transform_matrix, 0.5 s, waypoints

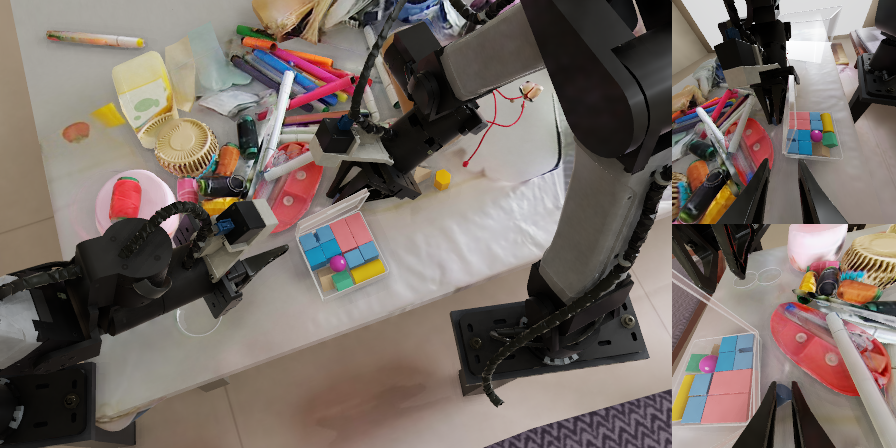R 202 -97 16, -25 77 -59, 97 20 -15, 16. L 136 -11 76, 40 -81 -42, -91 -38 -14, 30. Camera -107 -52 700, 37 -5 -93, -14 -99 0
right matrix: -0.003 0.967 -0.253 0.202 0.608 0.203 0.767 -0.097 0.794 -0.152 -0.589 0.016; gripper: 0.016
left matrix: 0.043 -0.914 0.403 0.136 -0.441 -0.379 -0.814 -0.011 0.896 -0.143 -0.419 0.076; gripper: 0.030

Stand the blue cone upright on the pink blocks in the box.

right matrix: -0.315 0.910 -0.271 0.215 0.699 0.415 0.582 -0.134 0.641 -0.006 -0.767 0.076; gripper: 0.014
left matrix: 0.044 -0.916 0.398 0.136 -0.442 -0.375 -0.815 -0.012 0.896 -0.140 -0.422 0.076
